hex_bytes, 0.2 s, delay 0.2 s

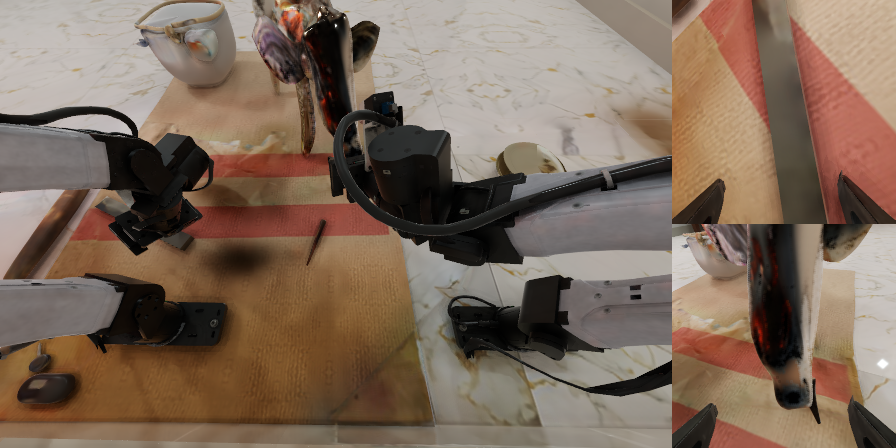R 36 293 300, -32 32 89, 94 4 33, 92. L -365 408 206, -58 81 8, 53 29 80, 78. Camera 454, -1 88 48, 100 1 0

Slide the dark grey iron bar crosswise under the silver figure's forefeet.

8087F48958138077F81AA80F8077E277E8BE779254
